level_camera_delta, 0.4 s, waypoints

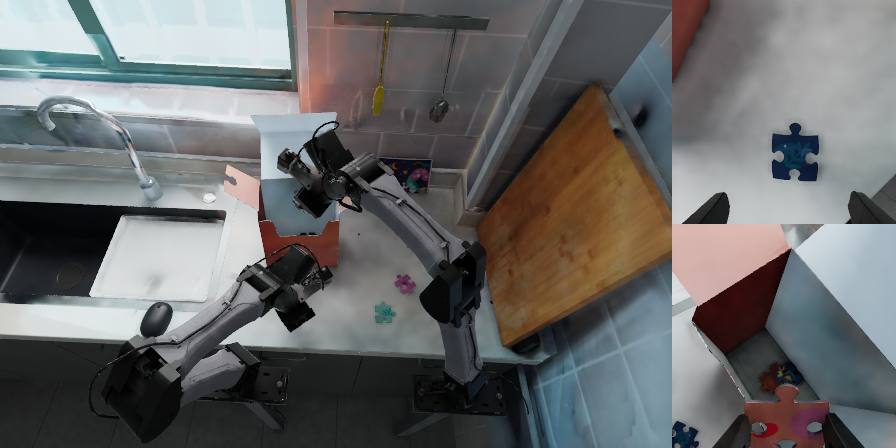R -57 718 536, -47 80 37, 55 -7 83, 44. L -79 890 344, 17 96 23, 56 10 -83, 72. Camera 967, 2 84 54, 100 -2 0

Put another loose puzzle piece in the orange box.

R490508528511499490495 L500500500501500501501
